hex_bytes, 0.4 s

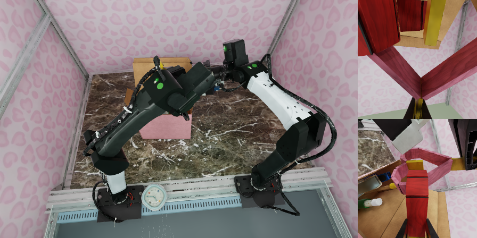R 23 525 485, -96 26 -3, -26 -89 37, 23. L -64 440 453, -35 27 90, -91 11 -39, 6. Camera 869, -2 85 52, 100 3 0

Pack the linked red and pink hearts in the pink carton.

8017C488E80B7F182BDE37A48D67EF8187F8794FFF
